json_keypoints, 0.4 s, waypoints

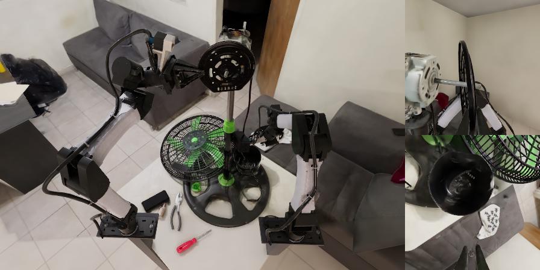R 444 -257 303, 28 17 -94, 89 33 32, 7. L 245 32 857, -16 -96 21, -99 16 0, 6. Camera -247 -6 1200, 63 5 -78, 4 -100 -3
{"right": {"points": [410.5, -277.6, 416.1, 432.2, -261.2, 298.4, 455.9, -252.3, 307.1]}, "left": {"points": [263.8, 147.3, 831.2, 232.2, 33.7, 857.0, 257.7, 29.5, 857.0]}}

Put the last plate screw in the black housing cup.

{"right": {"points": [433.4, -243.3, 364.9, 450.0, -229.1, 246.5, 468.6, -223.5, 251.4]}, "left": {"points": [224.1, 149.2, 831.8, 184.9, 36.9, 851.0, 204.3, 32.2, 852.5]}}
